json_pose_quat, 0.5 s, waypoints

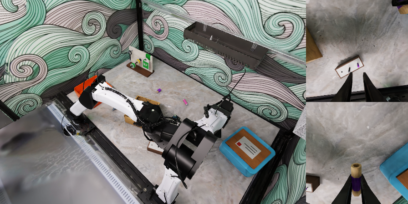R 368 -263 86, 20 14 -97, 55 -83 -1, 20. L 196 -151 109, 33 -9 -94, -6 -100 7, 26. Camera -96 -360 821, 46 44 -77, 69 -72 0
{"right": {"position": [0.368, -0.263, 0.086], "rotation": [0.037, -0.951, -0.286, -0.115], "gripper": 0.020}, "left": {"position": [0.196, -0.151, 0.109], "rotation": [0.040, 0.985, -0.024, 0.166], "gripper": 0.026}}

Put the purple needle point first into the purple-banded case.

{"right": {"position": [0.360, -0.268, 0.091], "rotation": [0.036, -0.949, -0.288, -0.120], "gripper": 0.008}, "left": {"position": [0.193, -0.159, 0.086], "rotation": [0.012, 0.984, -0.050, 0.173]}}
